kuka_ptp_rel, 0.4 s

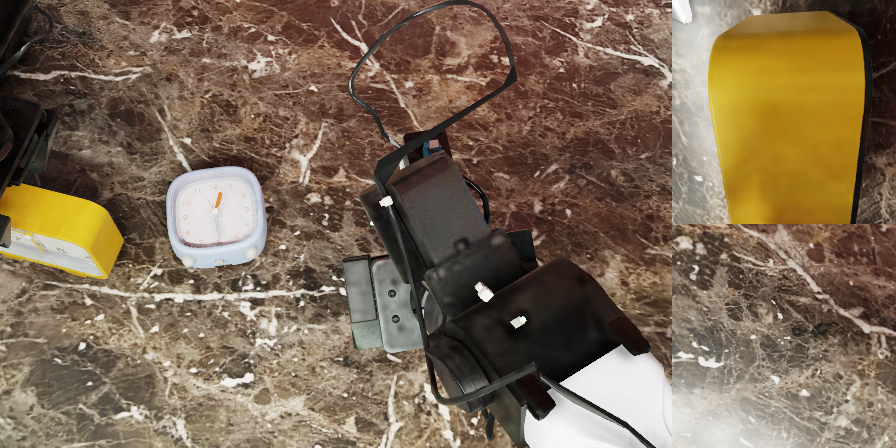R joints 44 97 77 -49 9 20, 292 -47 132, 36 15 -92, 40 -92 1, 95. L joints 1 97 76 -75 0 -89, 275 309 111, -13 -1 -99, 99 0 -13, 71. Camera 124 -13 754, 30 8 -95, 25 -97 0

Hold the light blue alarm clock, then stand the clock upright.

R: PTP_REL {A1 6.07, A2 5.43, A3 4.73, A4 1.17, A5 3.31, A6 4.85}
R: GRIP(96.0)
L: PTP_REL {A1 -0.05, A2 -6.25, A3 -0.69, A4 -1.41, A5 -0.14, A6 -0.08}
L: GRIP(71.7)
